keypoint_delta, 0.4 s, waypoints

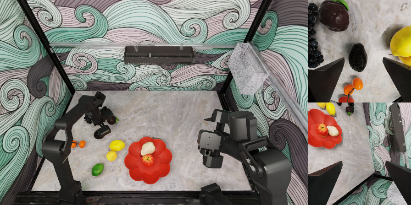R 184 513 293, -30 65 70, 19 -68 71, 86. L -305 808 486, 0 100 -1, 59 0 -81, 78. Camera 894, 0 76 65, 100 0 0

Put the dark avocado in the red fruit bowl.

R500500500501497503499503496 L479503497501500497496499504
